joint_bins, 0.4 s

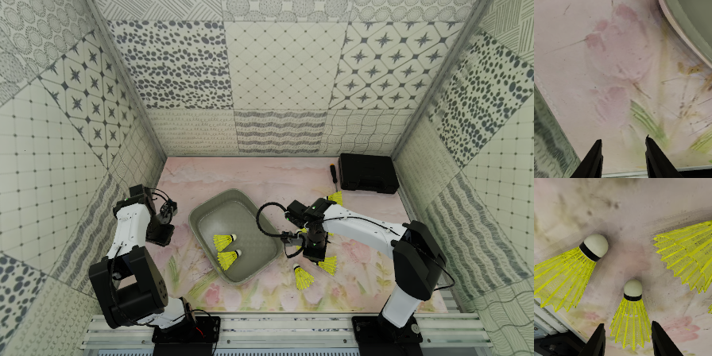R joints 46 101 75 -70 3 -27, 207 -104 85, -7 -12 -99, 95 -30 -3, 41. L joints 24 84 63 -62 -1 39, 248 420 108, 8 6 -100, -25 -96 -8, 37. Camera -106 62 878, 63 0 -77, 0 -100 0

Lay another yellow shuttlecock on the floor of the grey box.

127 125 122 131 129 131 115 128 128 128 128 128 128 106
